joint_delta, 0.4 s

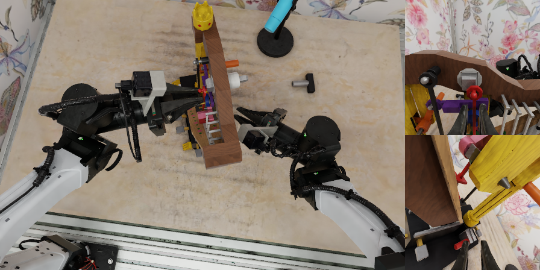R joints 19 99 42 42 -42 -49, 377 -55 156, 46 87 -19, 74 -26 62, 15. L joints -19 88 49 45 51 -4, 351 41 294, 33 -94 6, -94 -33 -1, 14. Camera 159 1 764, 25 4 -97, 13 -99 -1

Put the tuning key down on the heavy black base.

L541470457510540493499
